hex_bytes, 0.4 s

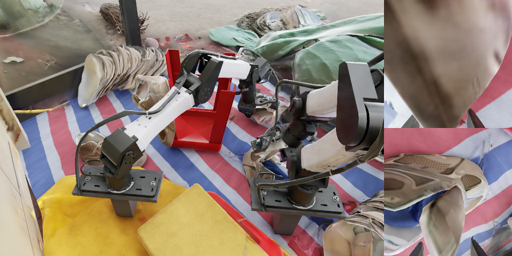R 271 596 569, -9 94 32, -21 -33 92, 46. L 241 668 874, 24 93 28, -37 35 -86, 45. Camera 734, 0 66 75, 100 0 0

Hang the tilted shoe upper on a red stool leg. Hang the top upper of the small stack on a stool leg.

8067EA8018127FF808FC67F58198087E87F57E0FFF
